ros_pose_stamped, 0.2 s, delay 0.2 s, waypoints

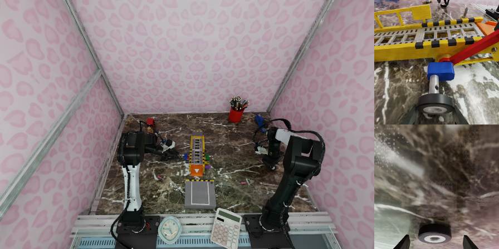R 286 -431 22, -27 -21 -94, 59 -81 1, 61. L 363 135 23, -10 -93 -34, -99 7 10, 39. Camera -122 59 876, 65 1 -76, -1 -100 -2
right_pose: {position: {x: 0.2860, y: -0.4312, z: 0.0218}, orientation: {x: 0.937, y: 0.302, z: -0.163, w: 0.057}}
right_gripper: {position: 0.0614}
left_pose: {position: {x: 0.3628, y: 0.1352, z: 0.0231}, orientation: {x: 0.580, y: -0.580, z: 0.358, w: 0.447}}
left_gripper: {position: 0.0388}

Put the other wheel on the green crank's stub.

right_pose: {position: {x: 0.2809, y: -0.4320, z: 0.0158}, orientation: {x: 0.936, y: 0.306, z: -0.167, w: 0.053}}
right_gripper: {position: 0.0585}
left_pose: {position: {x: 0.3628, y: 0.1352, z: 0.0232}, orientation: {x: 0.581, y: -0.580, z: 0.358, w: 0.444}}
left_gripper: {position: 0.0267}
